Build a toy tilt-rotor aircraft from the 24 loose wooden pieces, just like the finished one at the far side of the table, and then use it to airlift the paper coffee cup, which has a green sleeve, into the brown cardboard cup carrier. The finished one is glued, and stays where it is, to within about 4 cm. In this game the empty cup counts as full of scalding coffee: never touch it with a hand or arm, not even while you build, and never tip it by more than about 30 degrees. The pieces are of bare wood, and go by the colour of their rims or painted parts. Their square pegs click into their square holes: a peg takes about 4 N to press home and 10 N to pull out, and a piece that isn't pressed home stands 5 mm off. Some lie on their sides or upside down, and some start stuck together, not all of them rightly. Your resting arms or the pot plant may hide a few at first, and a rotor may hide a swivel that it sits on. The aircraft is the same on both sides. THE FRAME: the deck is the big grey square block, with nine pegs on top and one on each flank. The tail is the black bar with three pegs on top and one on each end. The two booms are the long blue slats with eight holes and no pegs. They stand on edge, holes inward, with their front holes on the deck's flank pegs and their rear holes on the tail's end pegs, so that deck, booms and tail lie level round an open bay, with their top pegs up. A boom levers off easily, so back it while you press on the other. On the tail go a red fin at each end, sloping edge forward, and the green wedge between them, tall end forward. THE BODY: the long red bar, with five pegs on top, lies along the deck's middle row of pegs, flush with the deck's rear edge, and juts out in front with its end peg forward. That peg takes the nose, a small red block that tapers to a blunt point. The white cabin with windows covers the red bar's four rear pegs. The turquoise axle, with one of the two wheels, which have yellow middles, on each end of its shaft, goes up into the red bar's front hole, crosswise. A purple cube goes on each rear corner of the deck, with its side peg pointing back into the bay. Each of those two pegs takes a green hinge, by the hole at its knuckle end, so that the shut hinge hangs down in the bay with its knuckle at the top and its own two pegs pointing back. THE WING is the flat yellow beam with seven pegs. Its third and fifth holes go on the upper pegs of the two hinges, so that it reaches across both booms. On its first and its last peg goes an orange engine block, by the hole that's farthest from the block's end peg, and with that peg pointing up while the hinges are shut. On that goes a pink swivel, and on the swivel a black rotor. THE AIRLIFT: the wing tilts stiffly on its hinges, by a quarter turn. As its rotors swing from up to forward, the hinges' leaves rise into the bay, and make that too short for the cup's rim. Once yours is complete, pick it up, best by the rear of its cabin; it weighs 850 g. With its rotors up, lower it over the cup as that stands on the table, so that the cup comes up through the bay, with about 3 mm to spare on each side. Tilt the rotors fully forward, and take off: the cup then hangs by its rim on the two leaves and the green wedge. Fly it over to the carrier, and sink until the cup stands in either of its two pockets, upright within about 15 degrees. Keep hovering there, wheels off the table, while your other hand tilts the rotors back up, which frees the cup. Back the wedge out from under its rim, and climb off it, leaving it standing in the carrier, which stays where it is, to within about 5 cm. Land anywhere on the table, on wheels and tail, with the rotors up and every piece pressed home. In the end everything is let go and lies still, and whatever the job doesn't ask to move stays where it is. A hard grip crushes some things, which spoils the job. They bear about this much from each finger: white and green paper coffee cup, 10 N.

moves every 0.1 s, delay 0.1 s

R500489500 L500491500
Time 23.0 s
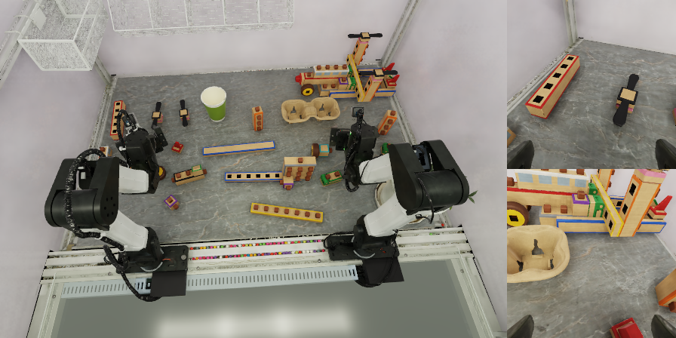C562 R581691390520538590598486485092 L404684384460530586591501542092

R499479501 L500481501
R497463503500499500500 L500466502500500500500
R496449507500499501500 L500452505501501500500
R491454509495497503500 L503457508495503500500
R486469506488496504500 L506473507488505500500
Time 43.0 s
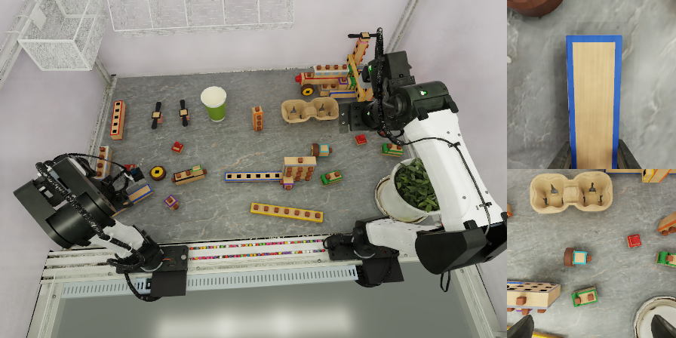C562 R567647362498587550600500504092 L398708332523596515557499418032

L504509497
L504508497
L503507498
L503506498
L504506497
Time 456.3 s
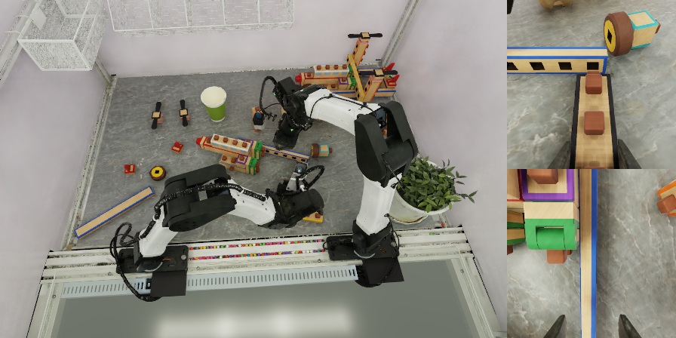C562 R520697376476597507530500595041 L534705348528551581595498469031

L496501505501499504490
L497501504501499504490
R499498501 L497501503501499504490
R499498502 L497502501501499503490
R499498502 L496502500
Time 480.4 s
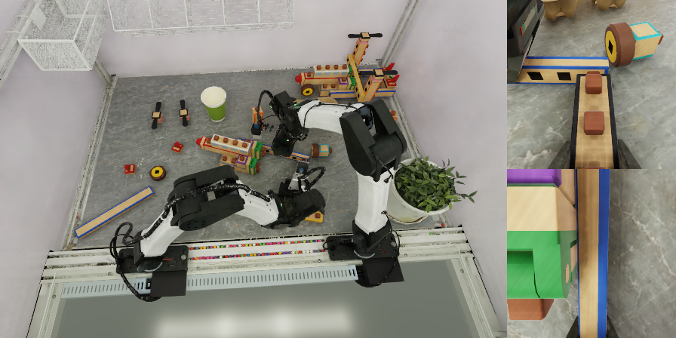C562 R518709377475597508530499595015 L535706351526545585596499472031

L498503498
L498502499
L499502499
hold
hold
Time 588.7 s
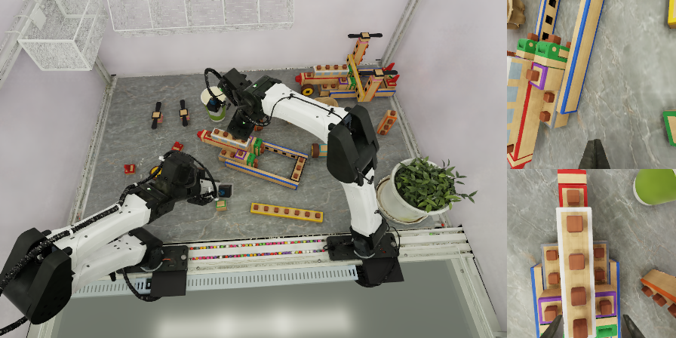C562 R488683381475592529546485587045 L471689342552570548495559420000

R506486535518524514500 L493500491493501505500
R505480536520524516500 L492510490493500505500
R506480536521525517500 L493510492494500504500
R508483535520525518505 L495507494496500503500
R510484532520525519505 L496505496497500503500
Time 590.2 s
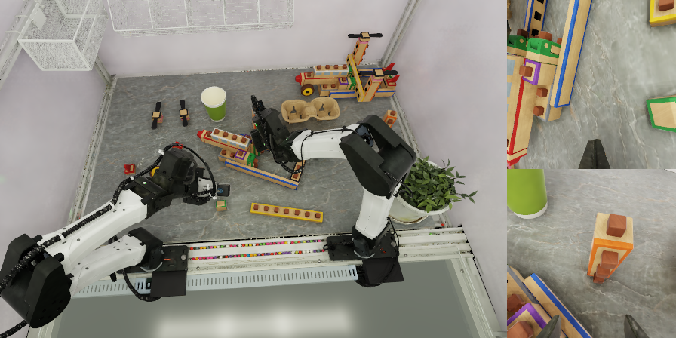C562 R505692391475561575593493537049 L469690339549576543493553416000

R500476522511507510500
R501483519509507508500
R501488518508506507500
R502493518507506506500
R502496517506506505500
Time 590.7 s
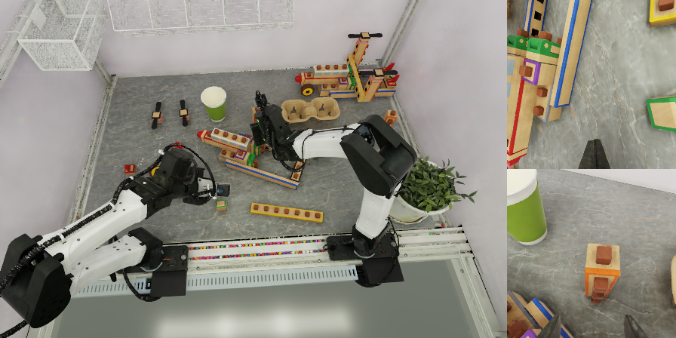C562 R504689395474555579594497533049 L469690339549576543493553416000

R502497514505505504500
R501495512504505504500
R501493511505504504500
R501492511505504504500
R501493511505504503500
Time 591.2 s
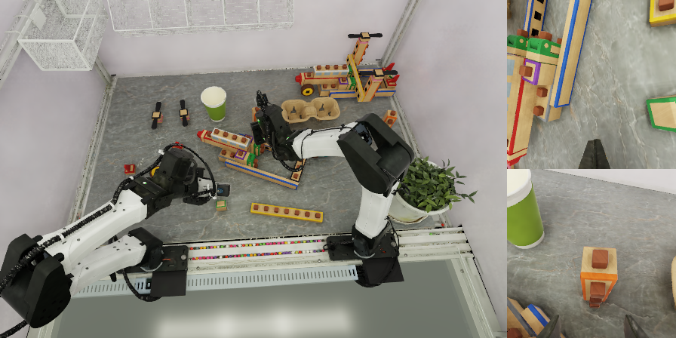C562 R505689396474554580595498532049 L469690339549576543493553416000

R501494509504504502500
R501495506502503502500
R499495504
R499494503
R498495503
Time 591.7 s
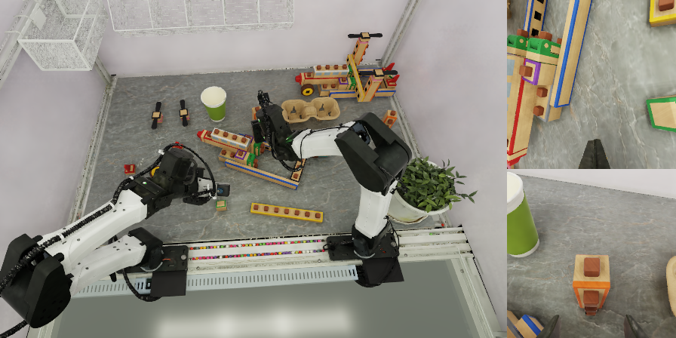C562 R505689398476552582596499529049 L469690339549576543493553416000

R498496502
R498497501
hold
hold
hold
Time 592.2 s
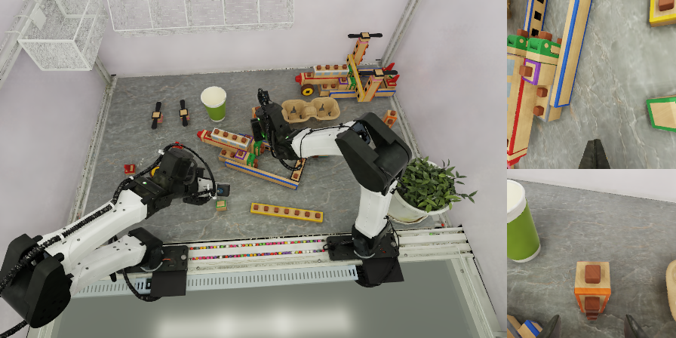C562 R505688398475551582596500529049 L469690339549575543493553416000

R498504502501500500500
R496507504502501500500
R496510511
R496511515
R495508518
R496506518
R496504513
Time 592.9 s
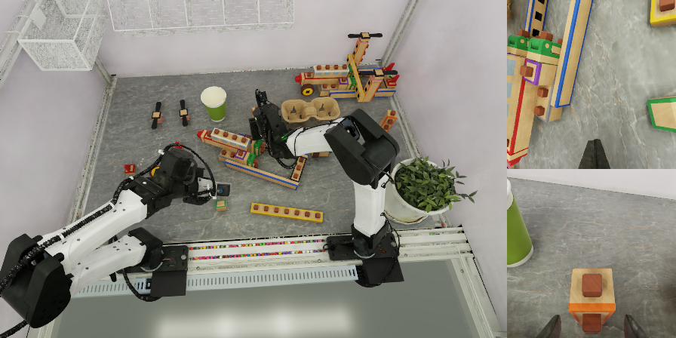C562 R503693404478550584597500526049 L469690339549575543493553416000

R495504510
R495504507
R494505508
R495506507
R495505506
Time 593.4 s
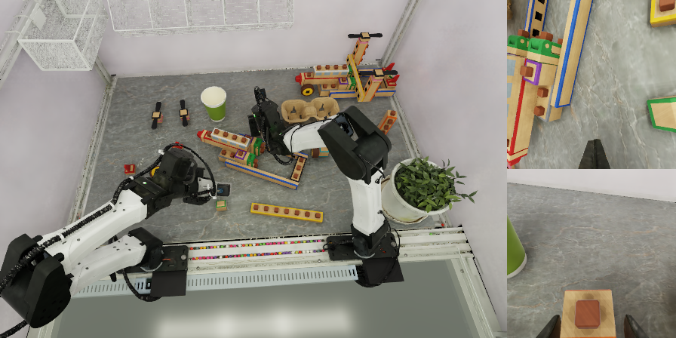C562 R503694408478549584597500525049 L469690339549575543493553416000

R496505505
R495504505
R495503503
R496502502
R497502500
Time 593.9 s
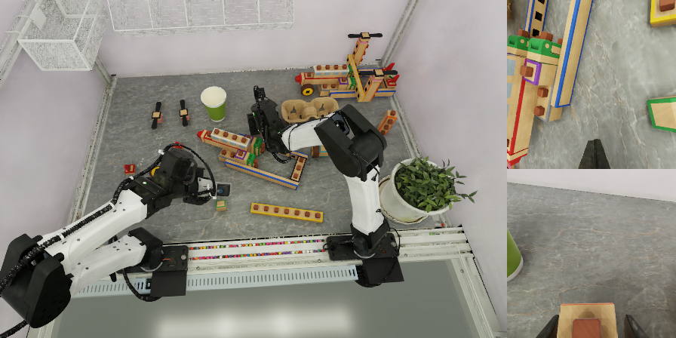C562 R502695410478549584597500525049 L469690339549575543493553416000

R497502500
R497502500
R497502499
R497502499
R498501499
hold
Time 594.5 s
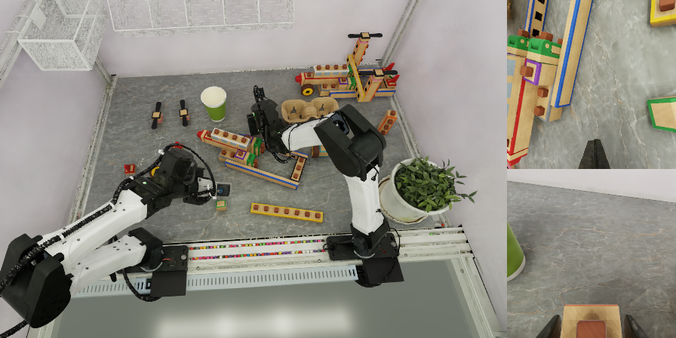C562 R501696410476549584596500527049 L469690339549575543493553416000

R500501500500500500460
R500501500500501500460
R501501500500501500470
R501501500500501500470
R501501500500501500470
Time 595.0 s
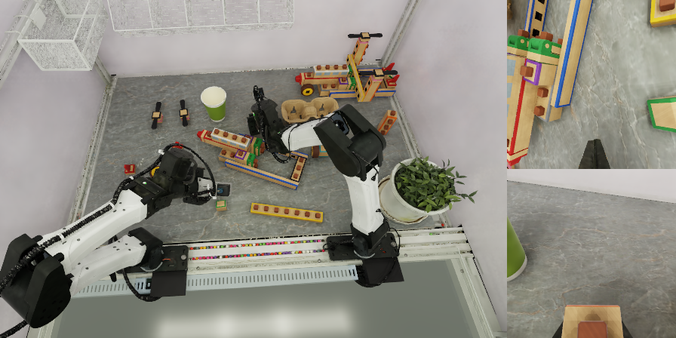C562 R501696410476549584596500528031 L469690339550575543493553416000

R501501500
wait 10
R500490500
R500480500
R501463499
R502446498499499500490
R509447492493499499490
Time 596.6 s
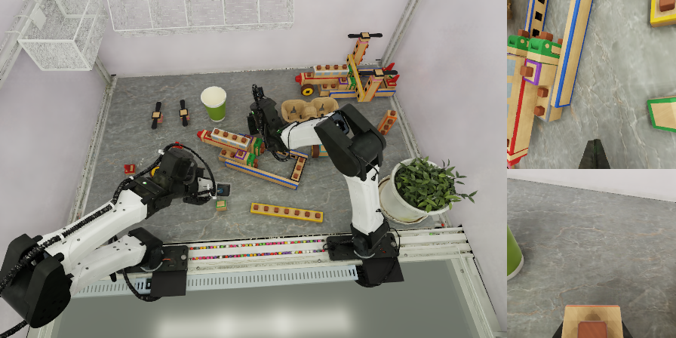C562 R502692409479553582596497527031 L469690339550575543493553416000

R514452488487499499490
R522469480481499498490
R528487472475499497490
R532496462471499496490
R531495456470499497490
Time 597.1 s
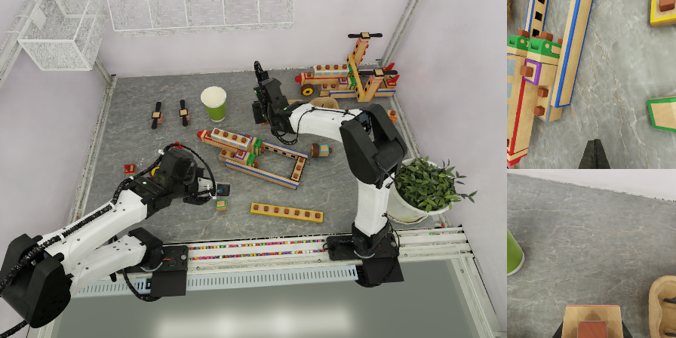C562 R510684406483569571597497525031 L469690339550575543493553416000

R530490451471500499490
R530486449472500500490
R522486458478500501490
R522490457479501502490
R522493453478502502490
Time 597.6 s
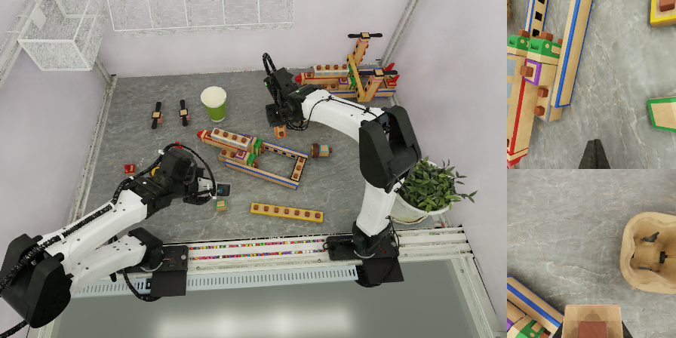C562 R520684394489587548597499524031 L469690339550575543493553416000

R520492458481502502490
R521491456480503502490
R521491453479503502490
R518491458482503503490
R519493454480504503490
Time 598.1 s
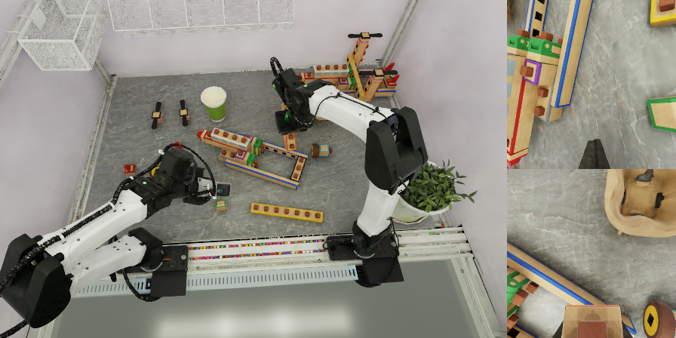C562 R529687382494596527598501519031 L469690339550575543493553416000

R519495450479505503490
R517496453480504502490
R518500449478505502490
R520504444476506502490
R518504447478505501490
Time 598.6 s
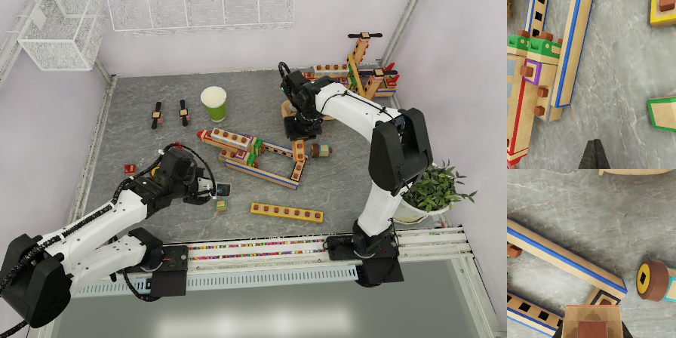C562 R535688372495600509599504512031 L469690339550575543493553416000

R518506444477506501490
R517506442476507502490
R515504446478506502490
R516503444477508502490
R514502441475508502490
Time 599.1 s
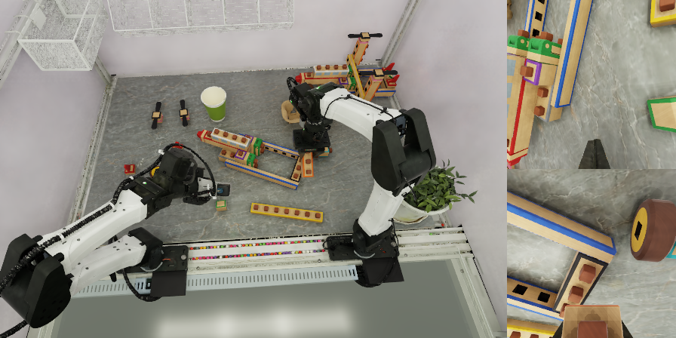C562 R541694360497599489600503503031 L469690339550575543493553416000

R512500446478508502490
R513499442476509502490
R512497442476509502490
R511495444477508502490
R509493447478508502490
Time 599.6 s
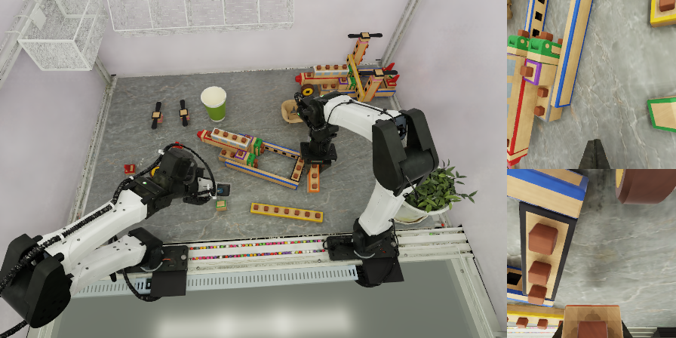C562 R546698347496595470600502494031 L469690339550575543493553416000

R506492451480508502490
R506491453480508502490
R506490456481507501490
R505489459483506501490
R504488463485505501490
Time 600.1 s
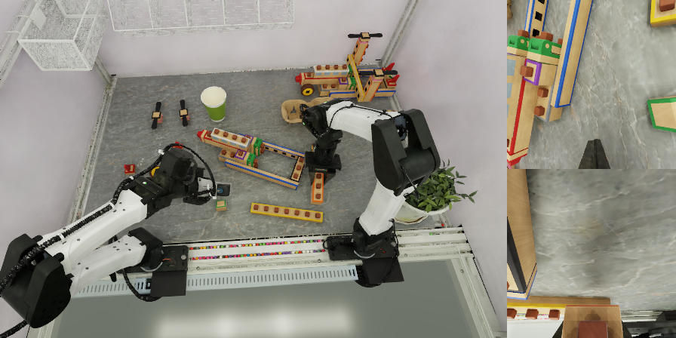C562 R548700340494591459599500487031 L469690339550575543493553416000

R503490466486504502490
R502492469487504502490
R502494470487503502490
R502496472488503502490
R502497474489503502490
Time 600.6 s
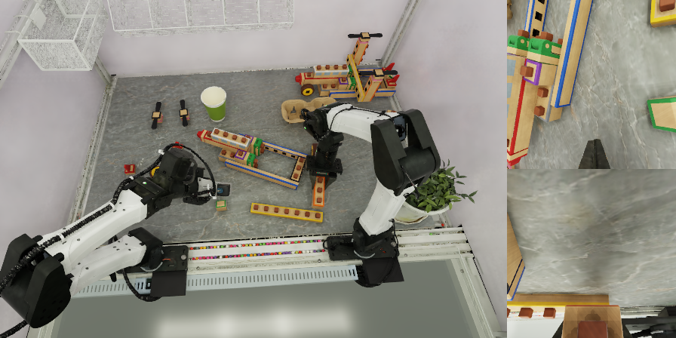C562 R549701338494590457599500486031 L469690339550575543493553416000

R502496474489503501490
R501494475489503501490
R501492475489502501490
R501492475488502501490
R501492474488502501490
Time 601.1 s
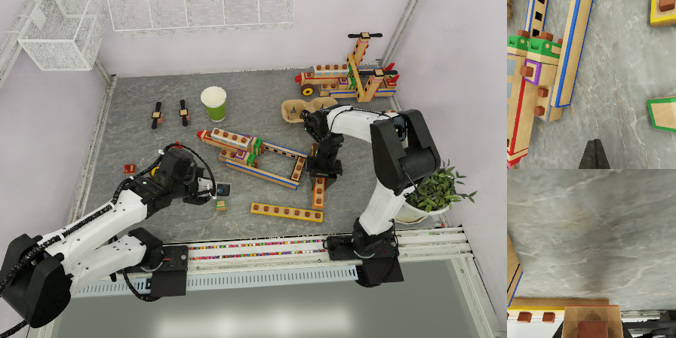C562 R549702338493590457599501485031 L469690339550575543493553416000

R501491474488502501490
R502491476489502501490
R502491480491501500490
R502492486493501500490
R502494491496500500490
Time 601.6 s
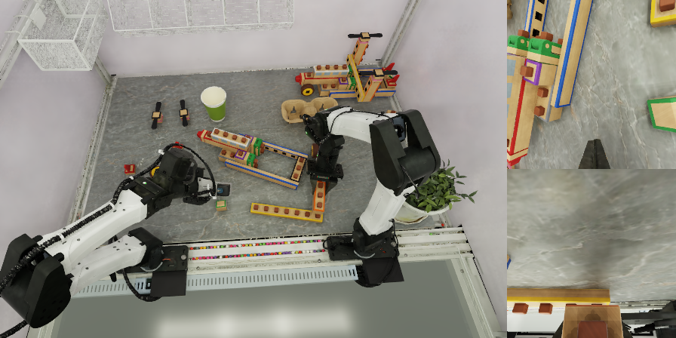C562 R549701332491586450599500483031 L469690339550575543493553416000

R502496495
R502498498
hold
hold
hold
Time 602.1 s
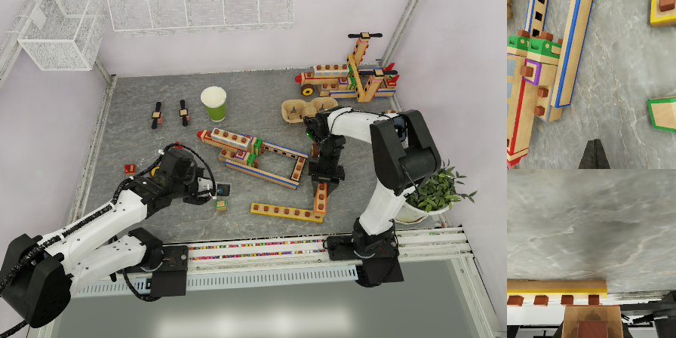C562 R549700331491585448598500483031 L469690339550575543493553416000

hold
hold
hold
R500501498
R499502496502499499490
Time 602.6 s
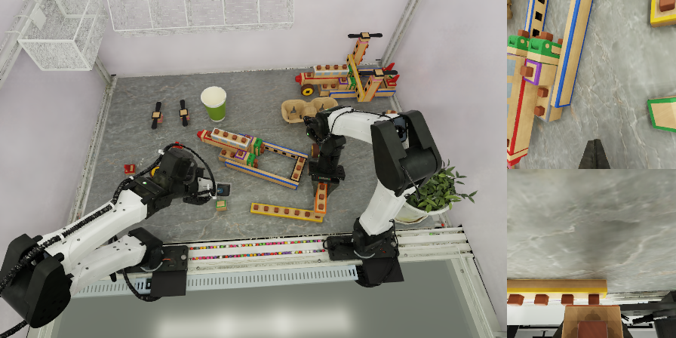C562 R549700331491585448599500483031 L469690339550575543493553416000

R499504497
R498505500
R498507504
R498507504
R498507504
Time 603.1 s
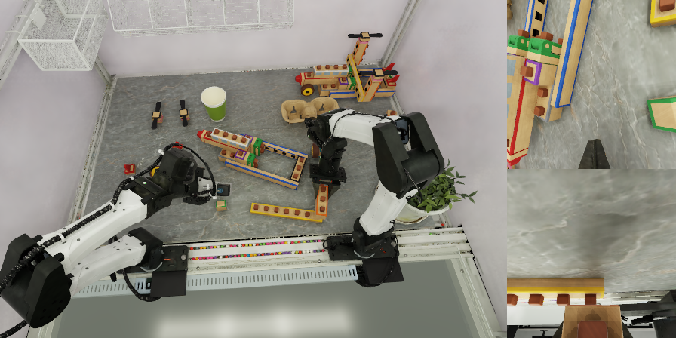C562 R550701329491585449599500483031 L469690339550575543493553416000

R498507503
R498507503
R498507503
R498507503
R498507503
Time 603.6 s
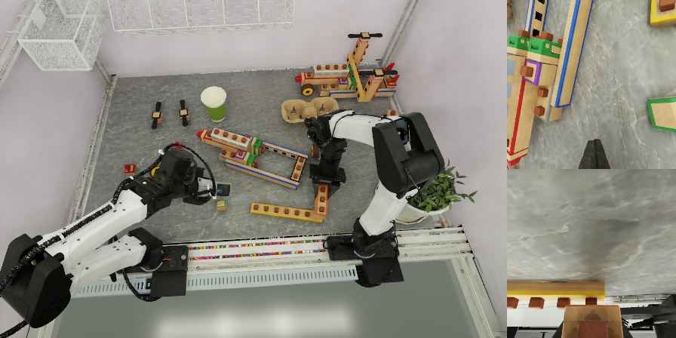C562 R550701330491586449599501483031 L469690339550575543493553416000

R498507502
R498507502
R499507502
R498507502
R498507501
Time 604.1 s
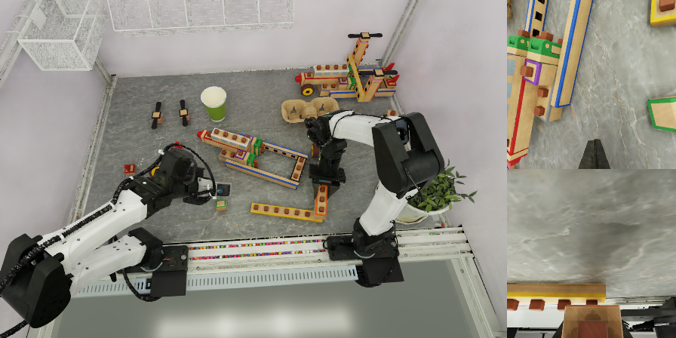C562 R550702330491586450599501483031 L469690339550575543493553416000

R499507501
R500506501
R501505501
R501503500
R500503500
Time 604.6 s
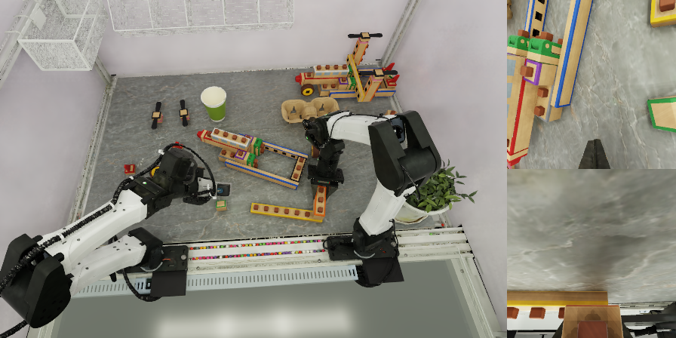C562 R549704330492586450599500483031 L469690339550575543493553416000

R500502500
R500502500
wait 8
R500497501
R500493501
R500488501502500500490
R499484500503500500490
R499483500
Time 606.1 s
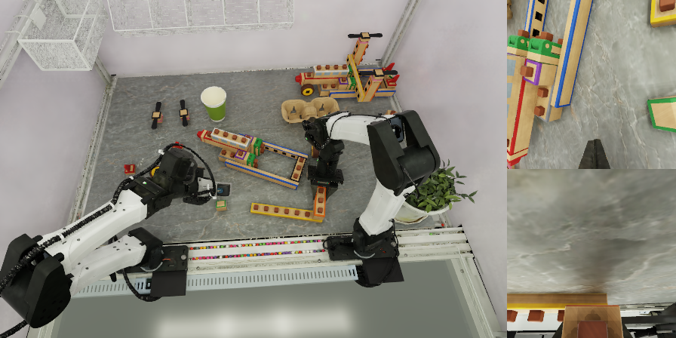C562 R549704330492586450599499484031 L469690339550575543493553416000

R499483500
R500487500
R500490501
R500492502
R500494502
R500494501
R500493502
R500493501
R500493501
R499493501
R500494501
R500494501
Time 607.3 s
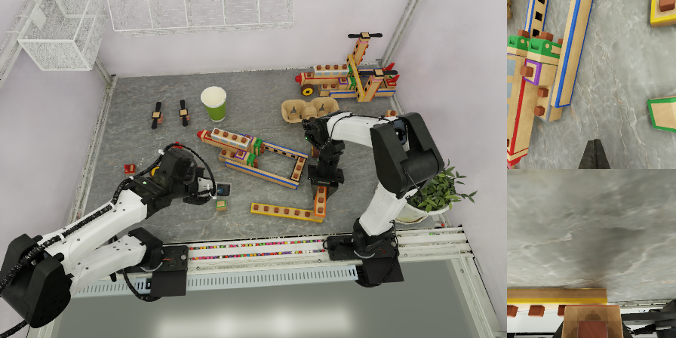C562 R549702330492587452599500484031 L469690339550575543493553416000

R500495501
R500497501
R499498502
R499499502
hold
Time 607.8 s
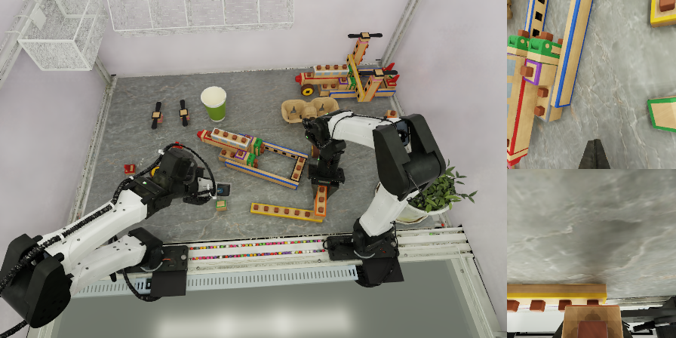C562 R549701330492587452599500484031 L469690339550575543493553416000

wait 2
R500502501499500500490
R501503501497501501490
R501504501
R500505499497500500490
R500506498497500500490
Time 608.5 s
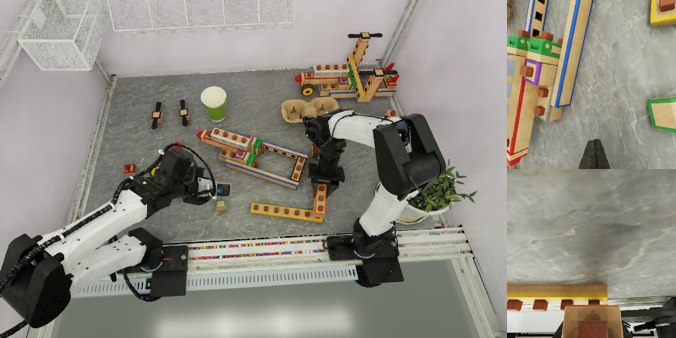C562 R549701331492587452599500483031 L469690339550575543493553416000

R500506498
R500507498
R500507498
R500507498
R500508498
R500508498
R499508499
R499506499
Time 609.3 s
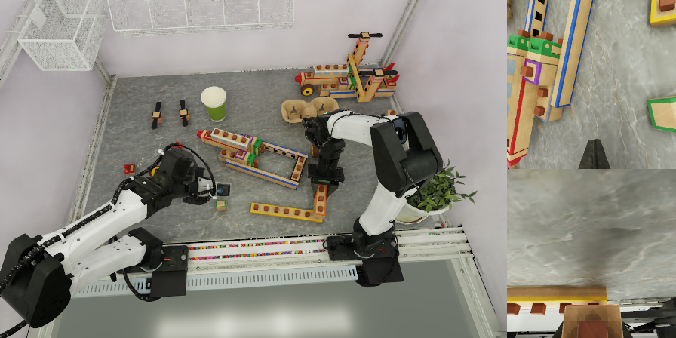C562 R549703331493586450599499483031 L469690339550575543493553416000

R500504498
R500503497
R500504497
R500504497
R500504497
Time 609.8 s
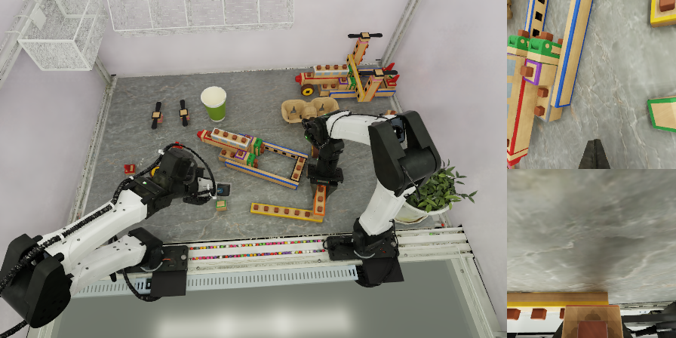C562 R549704331492586450599499483031 L469690339550575543493553416000

R500503498
R500503498
R500503498
R500502498
R500503498
R500503498
R500502498
R500502498
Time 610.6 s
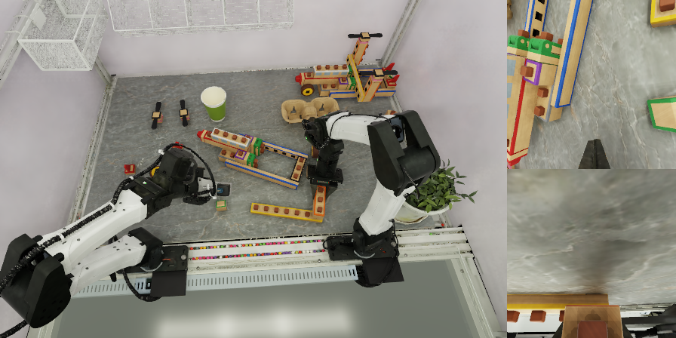C562 R549704330492586450599499483031 L469690339550575543493553416000

R500502499
R500502501
R501501503
R501501503
R500498502
R500495500500500500490
R500494501502499500490
R500492502504497500490
R500493502504497500490
R500493502504498500490
R500494502503498499490
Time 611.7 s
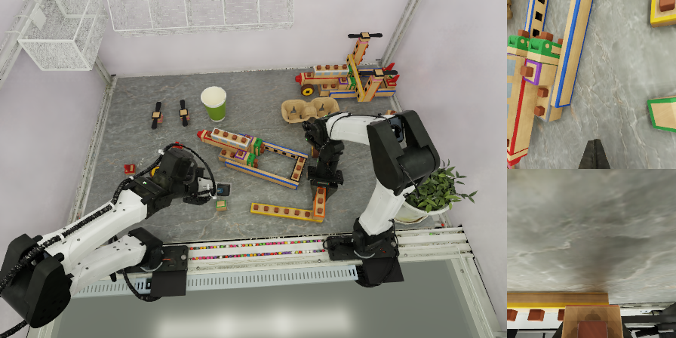C562 R549704329492585449599500483031 L469690339550575543493553416000

R500495502503498499490
R500496502503499500490
R500497502503499500490
R500497502503499500490
R500498502503499500490
R500499502503499500490
R500500502503499500490
R500500502503499500490
R500501502503499500490
R500502502503499500490
R500502502503499500490
R500503502503499500490
R500504502503499500490
R500504502503499500490
R500504502503499500490
R500504503504499499490
R500503505505498499490
R500503505504498499490
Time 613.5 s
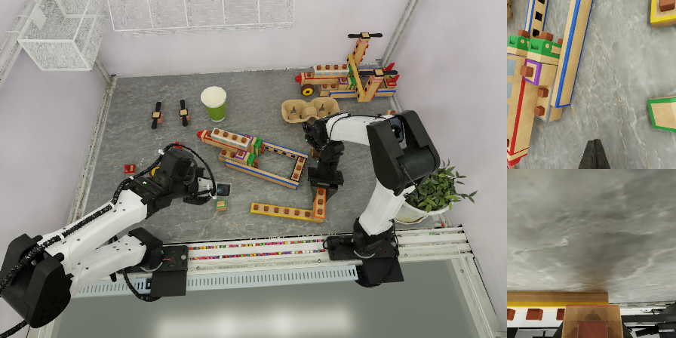C562 R549704329491585448599500483031 L469690339550575543493553416000

R500503505505498499490
R500503505505498499490
R500503506505498499490
R500497503502499500490
R499490500500499500490
R500485503504499499490
R501481506507499499490
R501481506507499499490
R501483505505500499490
R500488502
R501492500
R500493500
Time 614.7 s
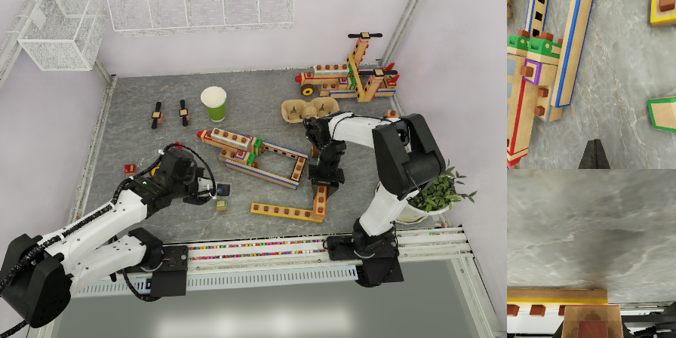C562 R549703330491588453599501484031 L469690339550575543493553416000

R500495500
R500496500
R500498499
R500498499
R501498498
R501497497
R501496496
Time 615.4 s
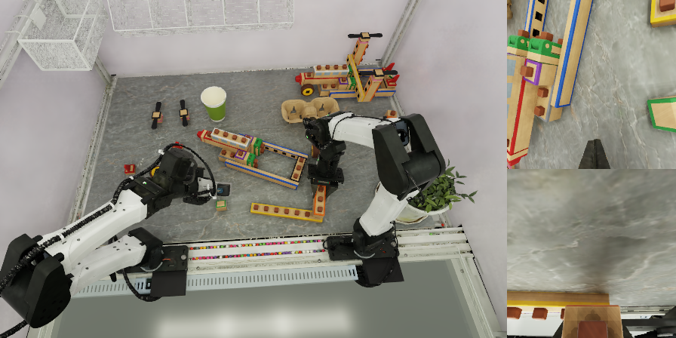C562 R549703331491588454599502484031 L469690339550575543493553416000

R501496496
R502496496
R501496496
R501496496
R501496496
R501497498
R500498500
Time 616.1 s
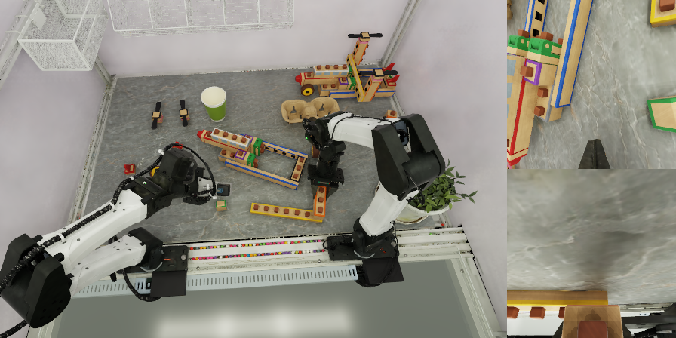C562 R549703330492588452599500484031 L469690339550575543493553416000

R500498501
R500498501
R499499502
R499499502
R499499502
R499499502
R499499502
R499499502
hold
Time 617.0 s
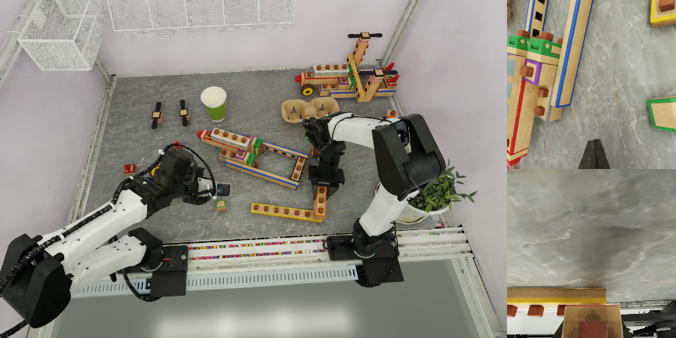C562 R549703330492588452599500484031 L469690339550575543493553416000

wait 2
R500501501
hold
R501502501
R500503501
R500503501
R500504501
R500504500
R501505500
R501505500
R501506499
R501506499
